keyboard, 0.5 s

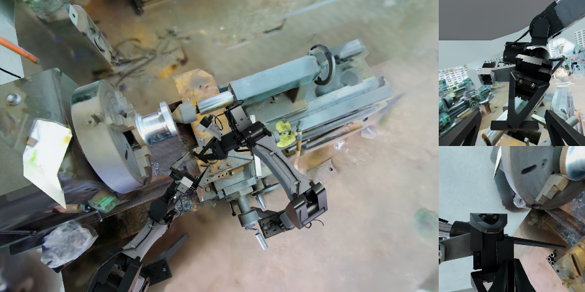R -68 766 152, -86 36 -36, 10 82 57, 9. L -81 752 130, 59 -28 76, 80 27 -53, 80. Camera 2098, -1 97 24, 100 1 0

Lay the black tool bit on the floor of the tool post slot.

R> x9 L> d1 f1 x1
